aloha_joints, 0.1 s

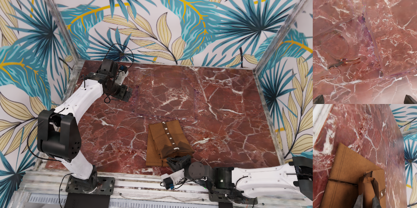R joints 83 58 10 19 23 -55, 101 -28 91, 48 75 -46, 56 15 82, 11. L joints -10 94 76 -43 5 9, 401 217 152, 45 -17 -88, -35 -94 1, 93. Camera -126 31 884, 54 1 -84, 5 -100 2
[-0.173, 1.645, 1.334, -0.750, 0.090, 0.150, 1.00, 1.452, 1.014, 0.174, 0.324, 0.407, -0.965, 0.12]

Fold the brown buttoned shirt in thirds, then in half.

[-0.173, 1.645, 1.334, -0.750, 0.090, 0.150, 1.00, 1.449, 1.040, 0.157, 0.332, 0.406, -0.969, 0.00]
